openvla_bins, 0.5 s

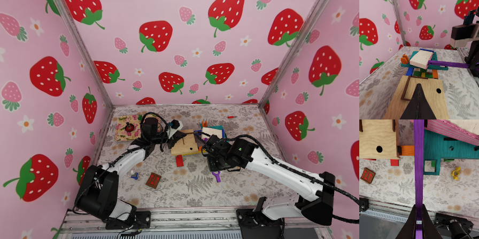R 159 207 730, -11 39 91, 98 -11 16, 11. L 22 78 790, 92 -7 38, 29 78 -56, 0. Camera 893, 0 -63 -78

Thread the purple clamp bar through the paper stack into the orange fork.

128 127 128 128 128 128 0 128 128 128 128 128 128 0
